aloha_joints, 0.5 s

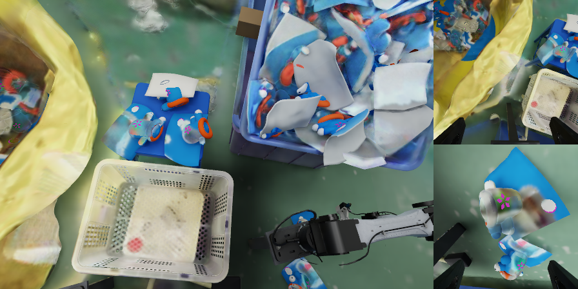R joints -96 179 84 -6 0 -61, -28 -604 214, 3 20 -98, -58 -79 -17, 94. L joints 14 77 97 -84 6 10, 274 380 877, 44 0 -90, 3 -100 1, 95. Camera 53 -8 1300, 34 -19 -92, -24 -96 11
[0.237, 1.349, 1.690, -1.465, 0.104, 0.182, 1.00, -1.683, 3.125, 1.463, -0.105, -0.003, -1.062, 1.00]

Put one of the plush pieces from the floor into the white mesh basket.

[0.237, 1.349, 1.690, -1.465, 0.104, 0.182, 1.00, -1.684, 3.324, 1.600, -0.104, 0.017, -1.055, 1.00]
